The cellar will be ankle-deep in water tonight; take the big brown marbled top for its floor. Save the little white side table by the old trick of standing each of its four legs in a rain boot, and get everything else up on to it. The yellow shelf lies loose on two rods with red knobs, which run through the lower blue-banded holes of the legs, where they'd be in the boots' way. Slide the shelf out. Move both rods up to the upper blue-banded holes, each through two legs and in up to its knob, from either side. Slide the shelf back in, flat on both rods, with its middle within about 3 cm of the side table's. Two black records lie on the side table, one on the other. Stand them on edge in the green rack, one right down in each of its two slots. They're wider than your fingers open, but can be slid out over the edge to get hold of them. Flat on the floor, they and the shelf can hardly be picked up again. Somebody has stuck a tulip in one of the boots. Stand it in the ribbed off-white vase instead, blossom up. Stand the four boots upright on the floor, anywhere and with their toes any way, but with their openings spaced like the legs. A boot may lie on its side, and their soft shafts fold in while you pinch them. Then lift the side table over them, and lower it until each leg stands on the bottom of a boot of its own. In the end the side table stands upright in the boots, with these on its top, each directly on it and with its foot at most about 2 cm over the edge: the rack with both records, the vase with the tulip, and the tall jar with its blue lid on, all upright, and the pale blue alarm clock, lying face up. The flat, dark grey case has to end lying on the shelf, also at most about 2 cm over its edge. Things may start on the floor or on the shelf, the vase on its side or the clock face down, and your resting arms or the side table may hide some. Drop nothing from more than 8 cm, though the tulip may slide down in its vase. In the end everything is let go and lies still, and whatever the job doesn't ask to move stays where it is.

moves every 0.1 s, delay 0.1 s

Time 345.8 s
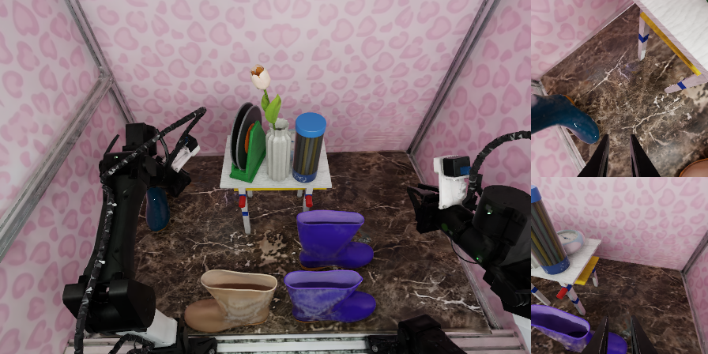C550 R578622341480535592598500522021 L442652376520582554584514447021

L435494558511466499500
L432493556512466499500
L429493551513467499500
L427493548513467499500
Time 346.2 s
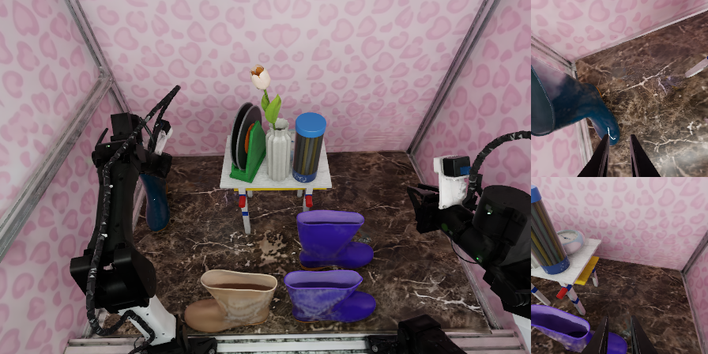C550 R578622341480535592598500522021 L422654391502578562596516478021

L427495543513468499500
L428496540513469499500
L440497533511475500500
L452497528509481500500
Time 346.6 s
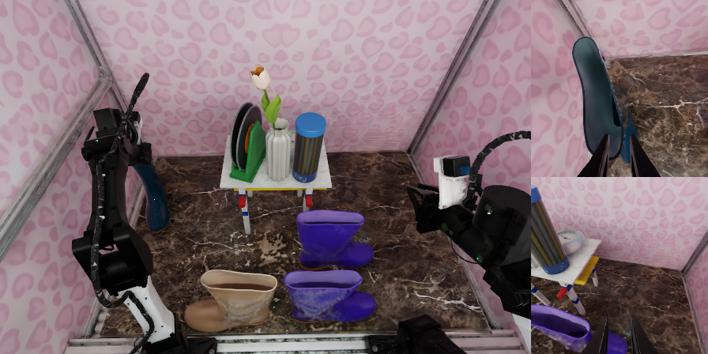C550 R578622341480535592598500522021 L401655402483574565598515509021

L471494520507488501500
L483493514506493501500
L491493510505496501500
L492493509505497501500
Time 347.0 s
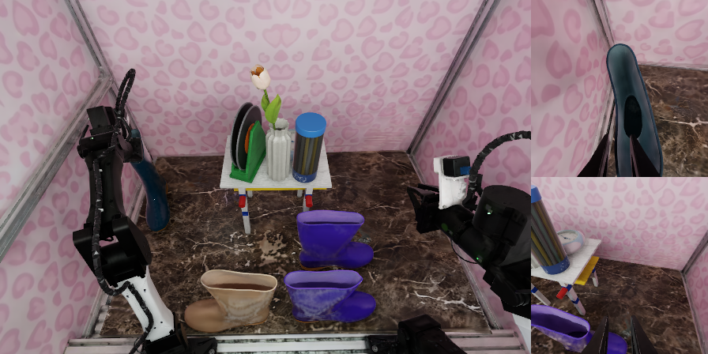C550 R578622341480535592598500522021 L393656405476572565597514521021

L493494509505498502500
L493495509504498502500
L493496508503498501500
L495498505
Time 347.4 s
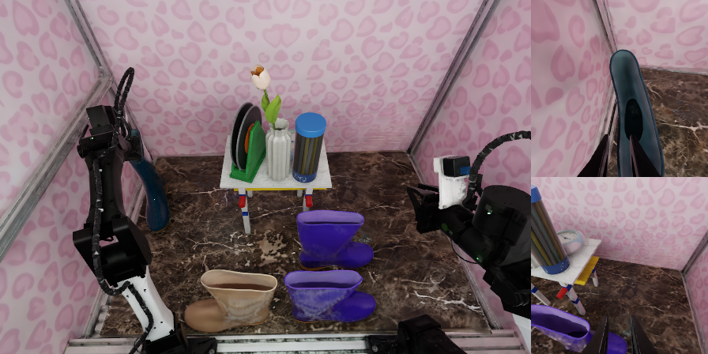C550 R578622341480535592598500522021 L392654407474570567596514522021

L497500503
hold
hold
hold
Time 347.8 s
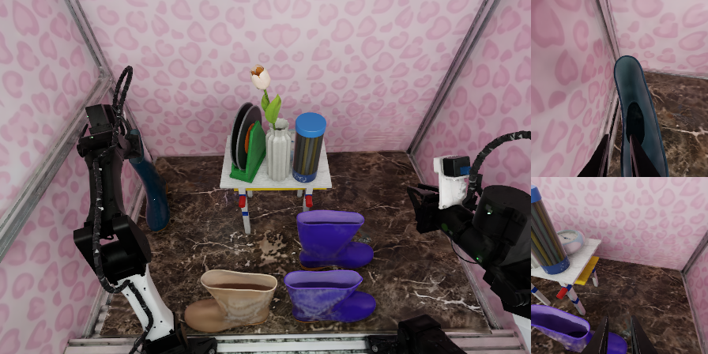C550 R578622341480535592598500522021 L391654408473569567596514524021

hold
L501506500498495499500
L501511501497491499500
L502517503494493498500
L504522503493497497500
L505524502492500496500
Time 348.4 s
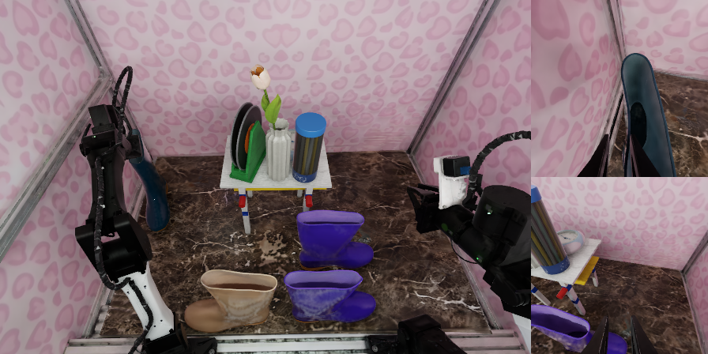C550 R578622341480535592598500522021 L389656409469570564594514530021

L505526499491500496500
L505523500491500496500
L504521501492501497500
L505515499494501497500
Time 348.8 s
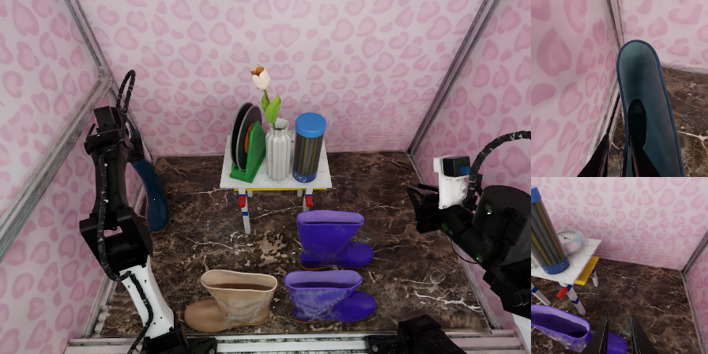C550 R578622341480535592598500522021 L389663411471575559594513530021

L506510497495501498500
L507506496496501498479
L507506496497501499479
L506506496497501499492
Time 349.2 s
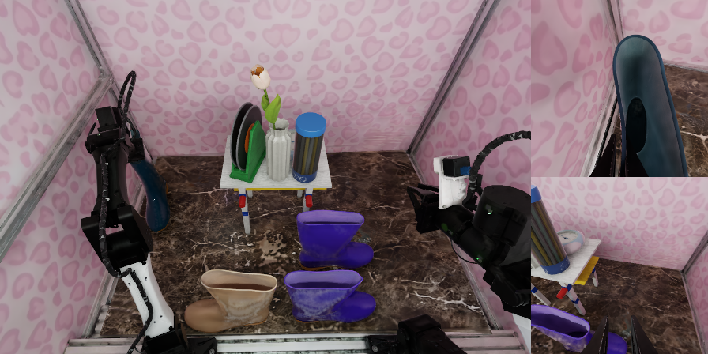C550 R578622341480535592598500522021 L389665411471576558595513530006

L507506497497501498500
L506506496497501498500
L506506496497501498500
L506506496497501498496
L506506496497501498496
L506506496497501499496
L505505496497501499496
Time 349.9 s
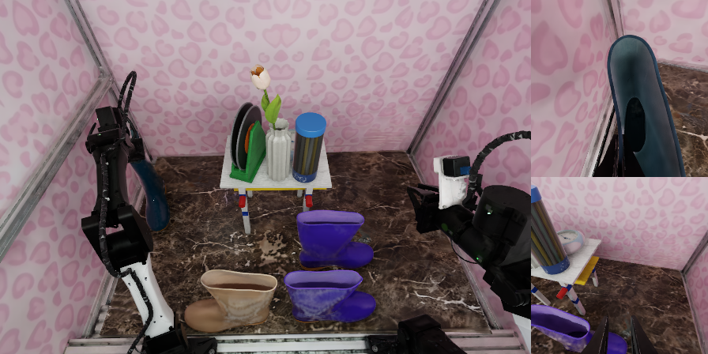C550 R578622341480535592598500522021 L389665411471576558594513530005

L504505496497501499496
L503505496497501499496
L503504497
L503504497
L503504497
L503504497
L503504497
L503504497
L502504497
L502504497
L502504497
L502504497
L502496495
L503487493
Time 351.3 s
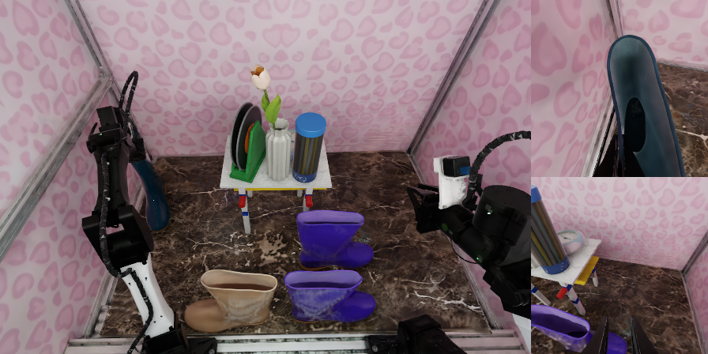C550 R578622341480535592598500522021 L389665411471576558595514530005

L503478493500500499496
L501472497503499501496
L495461507509499503496
L491452515514499505496
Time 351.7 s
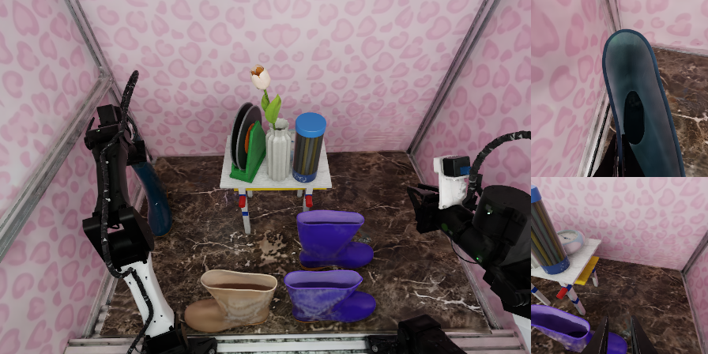C550 R578622341480535592598500522021 L392665406475583550595512528005

L488453519516499506496
L486454521518499507496
L485455522519498508496
L484455524520498509496
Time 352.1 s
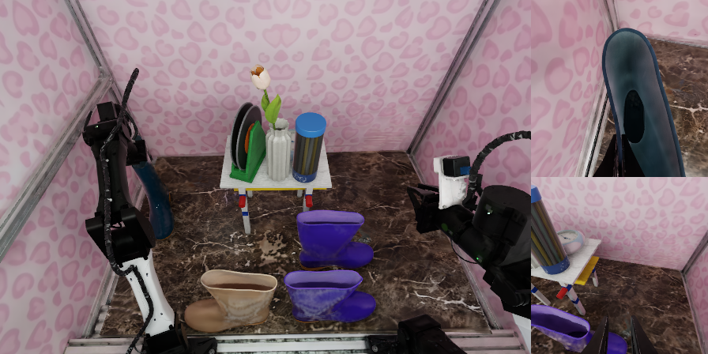C550 R578622341480535592598500522021 L394664404478586546596511526004

L483455525521498509496
L483455526521498509496
L483456526521498509496
L484458526520498508496
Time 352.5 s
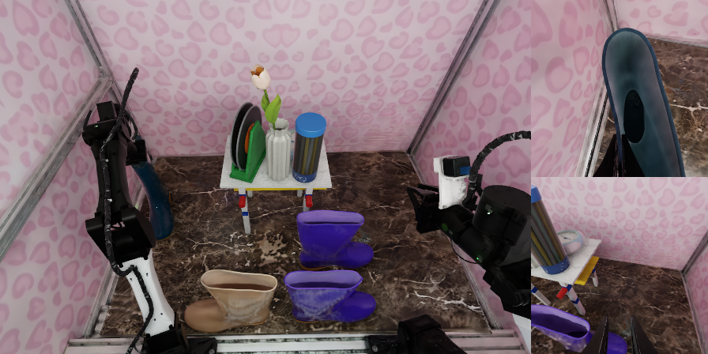C550 R578622341480535592598500522021 L394663404477586546596511526004

L486465525518499507496
L488471523516499507496
L489479521514499506496
L490483518512499505496
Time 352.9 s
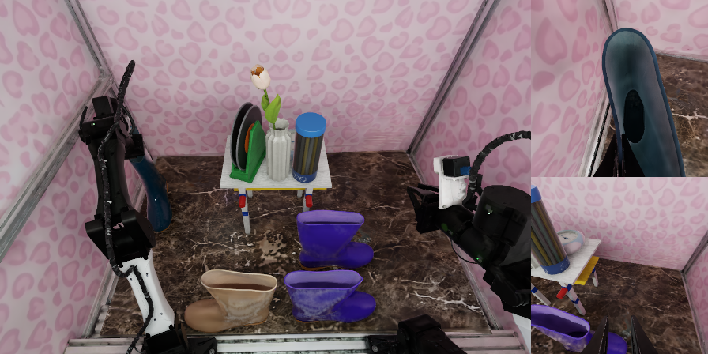C550 R578622341480535592598500522021 L393658406475581553595511527004

L491484515510499504496
L493482511509499504497
L494482509508499503497
L495484508507500503496
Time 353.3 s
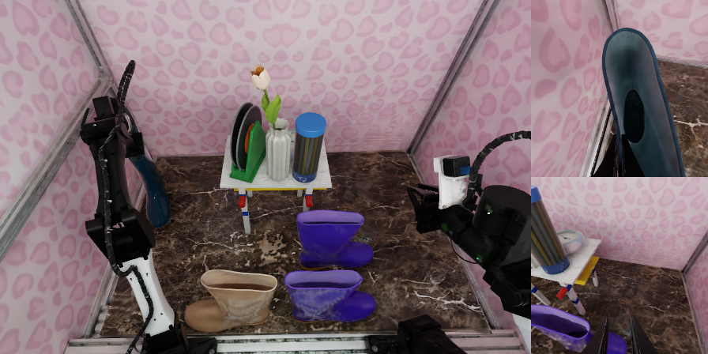C550 R578622341480535592598500522021 L392657409473579555595512528004

L497486506506500502497
L499489504505500502497
L500491502503500501497
L501493500
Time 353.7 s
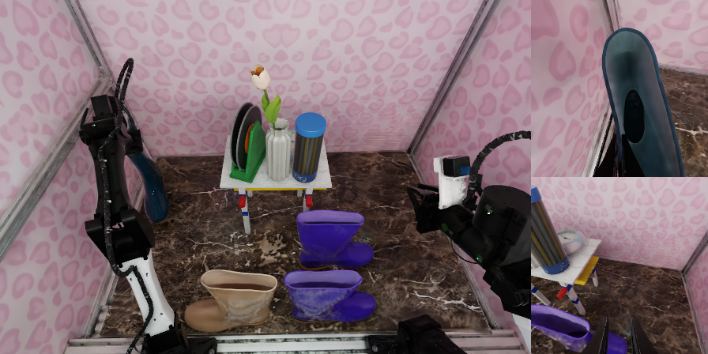C550 R578622341480535592598500522021 L390655411472576559595513529004

L502495498
L502497497
L502498497
L502498497
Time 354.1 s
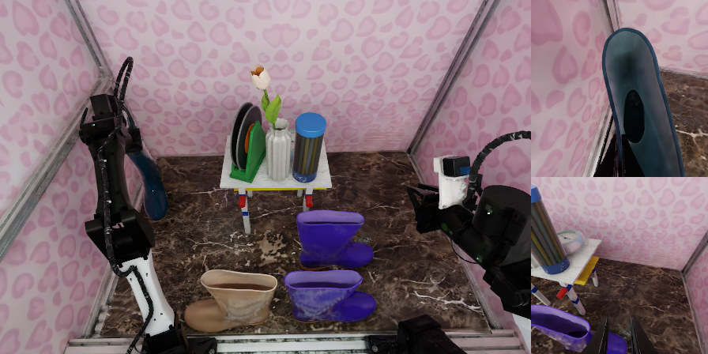C550 R578622341480535592598500522021 L390654411471575560595513529004

L502499498
L502500498
L501501498
L501501499
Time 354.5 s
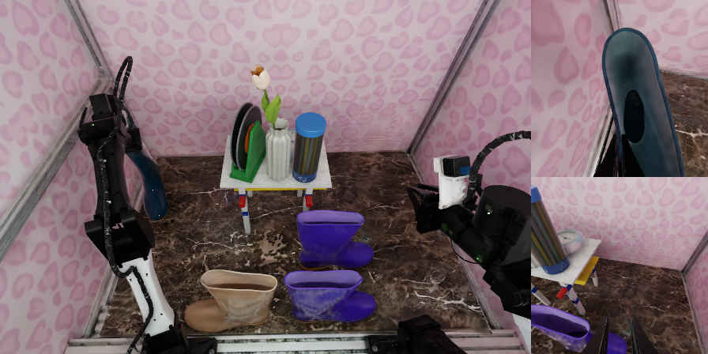C550 R578622341480535592598500522021 L390654411471575560595513529004

hold
hold
hold
hold
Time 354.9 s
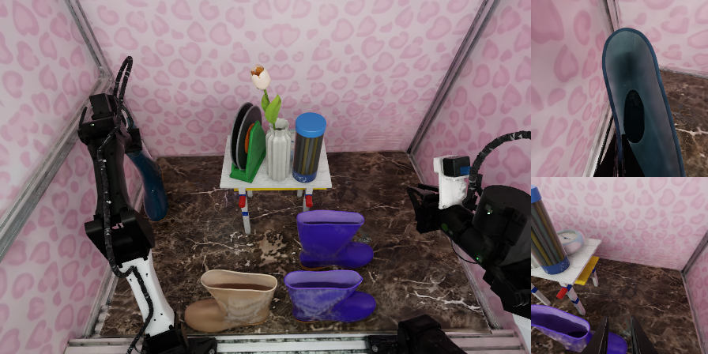C550 R578622341480535592598500522021 L391654410471575559595513529004

hold
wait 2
L511498491501508501497
L521495481501516502497
L533493463500523501497
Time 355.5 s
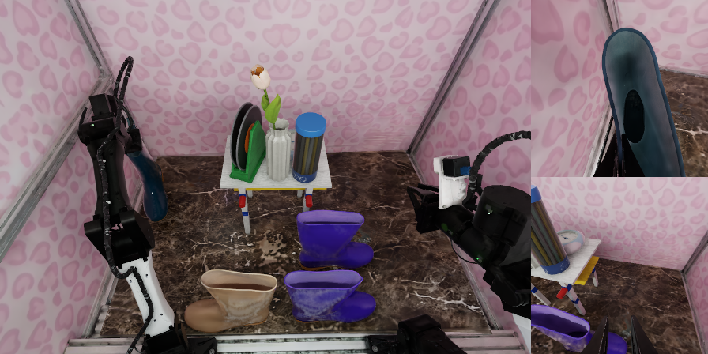C550 R578622341480535592598500522021 L391654409472575559595514527004

L540488454500526501496
L541488452501527500496
L541493452500528500496
L540500452498528500496
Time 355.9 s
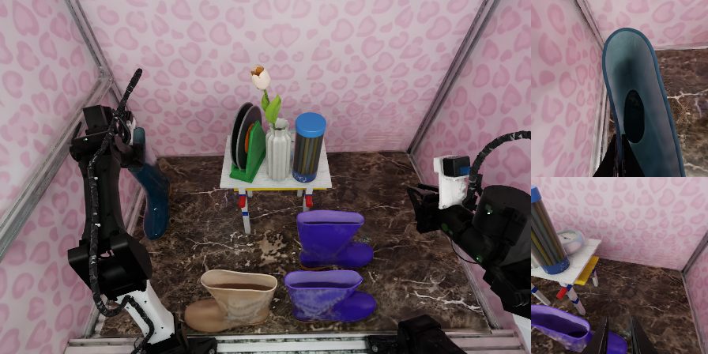C550 R578622341480535592598500522021 L403649391485576563599516505004

L540506451495528499496
L542510448493528498497
L544512445492529497496
L545513443492529496497
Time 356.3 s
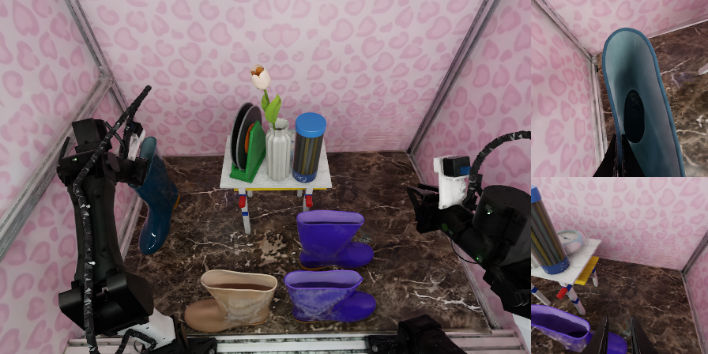C550 R578622341480535592598500522021 L414644375497575566596520482004

L546512442491529496496
L549513446491531496496
L551514449491532496496
L555517457490534495496
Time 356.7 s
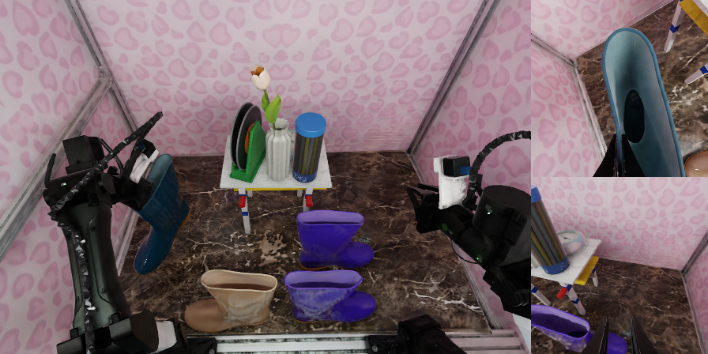C550 R578622341480535592598500522021 L426640357510576564588523458004

L557520465490536495496
L560522476489537495496
L560524483489537495496
L559525491489537495496
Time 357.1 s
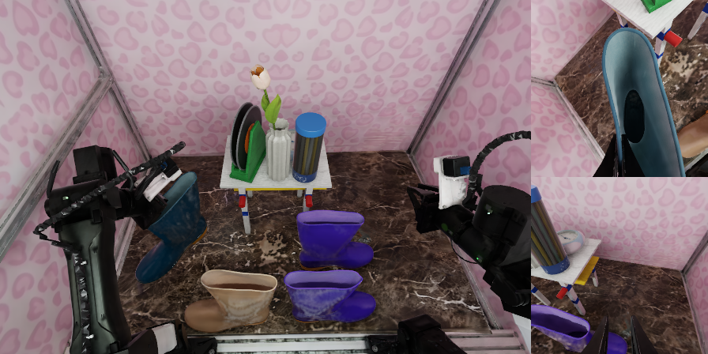C550 R578622341480535592598500522021 L441640347526579556569525433004

L558526496489536495497
L557529502488536496496
L557531506487536497496
L556530507487536497496
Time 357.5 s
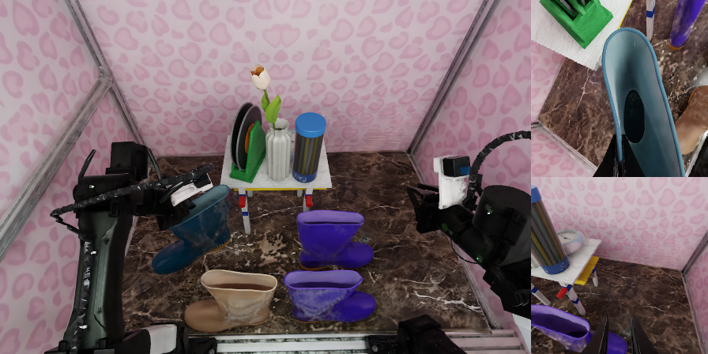C550 R578622341480535592598500522021 L457644346541581541540524412004

L556527506488536497496
L555525506489535497497
L555525505488534497496
L543530500487526497496
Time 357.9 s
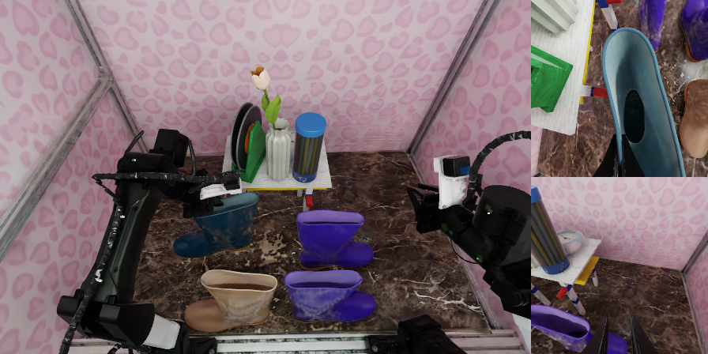C550 R578622341480535592598500522021 L473649352549584523507523403004

L530535495485518497496
L516531489485510498496
L510527488485506498496
L508524489485504498496
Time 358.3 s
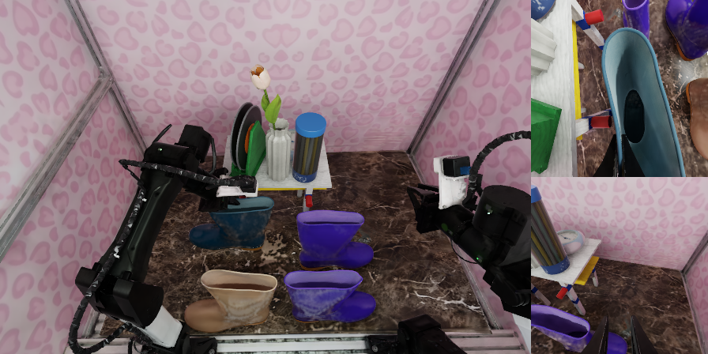C550 R578622341480535592598500522021 L481652354552584515491523403004

L507523490485503498497
L507522490485503498496
L507522490485503498496
L507519490486503498496
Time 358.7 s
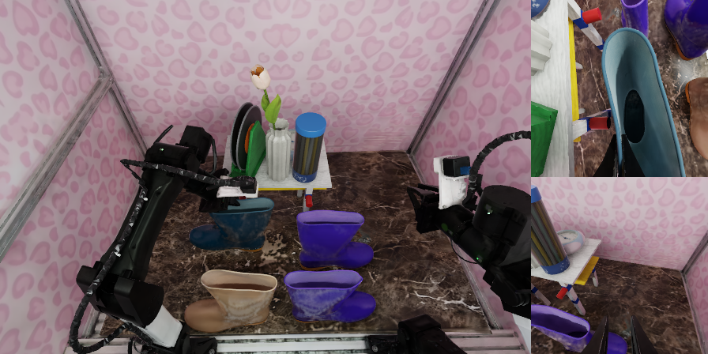C550 R578622341480535592598500522021 L482654354552584513490521403004

L505513489489502498496
L503504489493501498496
L502499492497501498496
L501498495
